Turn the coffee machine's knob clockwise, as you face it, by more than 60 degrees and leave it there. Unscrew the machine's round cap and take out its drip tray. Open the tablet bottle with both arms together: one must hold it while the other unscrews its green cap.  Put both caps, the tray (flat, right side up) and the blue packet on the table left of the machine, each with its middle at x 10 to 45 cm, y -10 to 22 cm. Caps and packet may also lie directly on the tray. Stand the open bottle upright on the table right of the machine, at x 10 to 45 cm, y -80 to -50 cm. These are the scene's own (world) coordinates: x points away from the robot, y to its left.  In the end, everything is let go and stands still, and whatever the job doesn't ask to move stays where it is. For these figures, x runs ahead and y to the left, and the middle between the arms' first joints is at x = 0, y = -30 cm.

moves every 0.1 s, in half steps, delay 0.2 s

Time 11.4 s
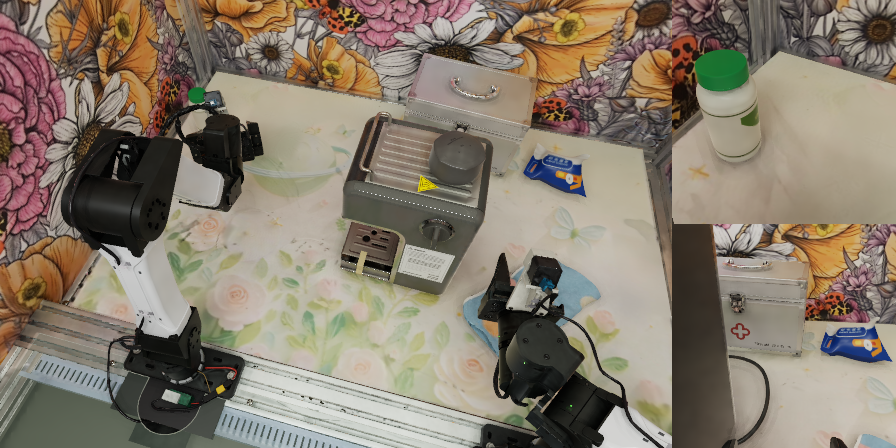C557 R568646326518507598598499482041 L442668420477533592597500525096

R450478460507492494500 L462510529496472499500
R470476473507498496500 L470510519496478499500
R462468483507496502500 L469510517496480501500
R449462489507492504500 L469512515496480501500
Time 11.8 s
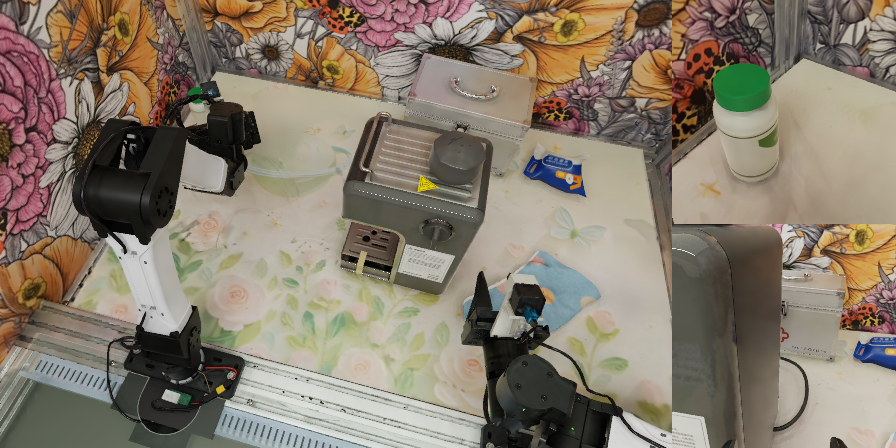C557 R557644319507503600600497493041 L438668426468534588594500534096

R431458490506486507500 L468510521496480501500
R443460491507488509500 L473508516498482501500
R455460496505490511500 L476508511498484501500
R460466499505490509500 L479508508498486501500
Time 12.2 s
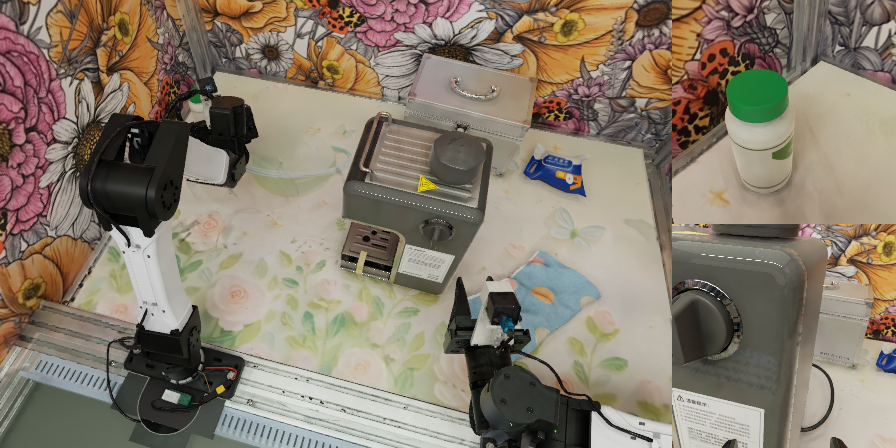C557 R550642317502502600600494498041 L436668428463535586592500540096

R460466499503490510500 L482508509498488501500
R460470499502490508500 L482506509498488501500
R465476499502490506500 L483506507498490501500
R468480498502490506500 L483506507498490501500
